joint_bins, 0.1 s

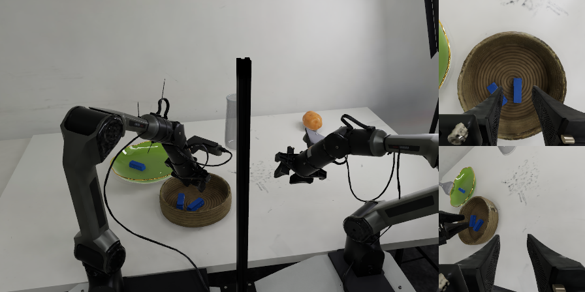R joints 33 48 -24 0 28 46, 197 -166 138, 56 37 -74, -5 -88 -48, 42. L joints -37 91 -54 -8 35 13, 276 71 83, 27 -27 -92, -70 -71 0, 44. Camera -665 126 747, 86 -12 -50, -15 -99 -2

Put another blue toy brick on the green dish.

128 128 128 128 128 128 106 128 128 130 128 126 128 113
